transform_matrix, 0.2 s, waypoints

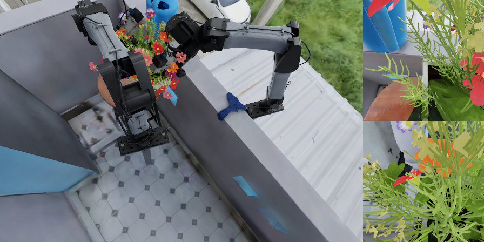R 151 211 213, -20 74 -65, 92 36 13, 8. L 305 233 214, 21 -76 -62, -92 -36 13, 8. Camera -194 317 777, 28 -23 -93, -31 -94 14
right matrix: -0.326 0.924 -0.199 0.151 0.573 0.360 0.736 0.211 0.752 0.126 -0.647 0.213; gripper: 0.008
left matrix: 0.319 -0.924 0.213 0.305 -0.544 -0.362 -0.757 0.233 0.776 0.126 -0.618 0.214; gripper: 0.008

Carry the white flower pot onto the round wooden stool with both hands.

right matrix: -0.288 0.932 -0.222 0.168 0.550 0.351 0.758 0.241 0.784 0.096 -0.614 0.205; gripper: 0.000
left matrix: 0.311 -0.927 0.208 0.321 -0.511 -0.348 -0.786 0.253 0.801 0.138 -0.582 0.205; gripper: 0.000
